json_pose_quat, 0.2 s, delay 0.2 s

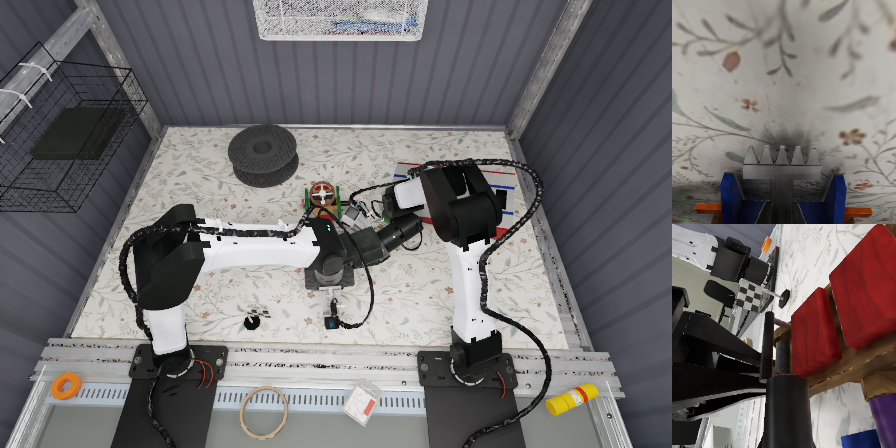R 212 -56 57, -51 82 -25, 51 5 -86, 13. L 178 -12 51, 26 2 -97, -10 99 0, 11. Camera -189 -47 818, 56 3 -83, 3 -100 -1
{"right": {"position": [0.212, -0.056, 0.057], "rotation": [0.610, -0.688, -0.392, 0.023], "gripper": 0.013}, "left": {"position": [0.178, -0.012, 0.051], "rotation": [0.132, -0.051, 0.990, 0.006], "gripper": 0.011}}

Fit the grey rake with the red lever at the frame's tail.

{"right": {"position": [0.212, -0.046, 0.058], "rotation": [0.613, -0.688, -0.388, 0.027], "gripper": 0.010}, "left": {"position": [0.178, -0.011, 0.051], "rotation": [0.129, -0.051, 0.990, 0.004], "gripper": 0.000}}
